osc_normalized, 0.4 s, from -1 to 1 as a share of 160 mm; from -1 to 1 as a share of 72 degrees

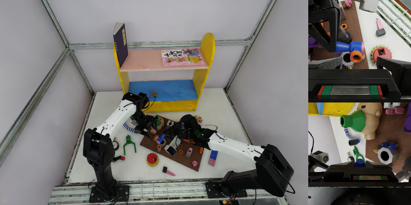R 263 -5 150, 34 74 -58, -26 -52 -81, 25. L 243 70 195, -30 -48 -82, -78 62 -7, 55. Camera -118 62 877, 65 -1 -76, -3 -100 -2

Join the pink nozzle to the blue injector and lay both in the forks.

[0.000, 0.000, 0.000, 0.000, 0.000, 0.000, 0.70, -0.016, -0.034, -0.056, -0.002, 0.000, -0.002, -0.18]
